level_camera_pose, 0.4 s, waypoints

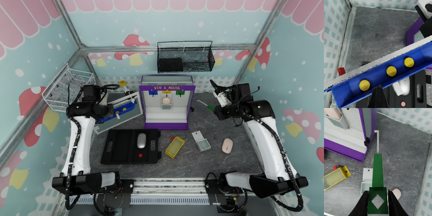R 288 558 421, -13 81 58, 94 -9 34, 26. L -293 579 436, -5 82 57, 100 0 9, 0. Camera 881, 0 78 62, 100 1 0
R572640355487581558594491534026 L427645359495582557600500509000

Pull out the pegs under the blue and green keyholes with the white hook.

R574639369473581552596523514013 L427645359495582558600500509000
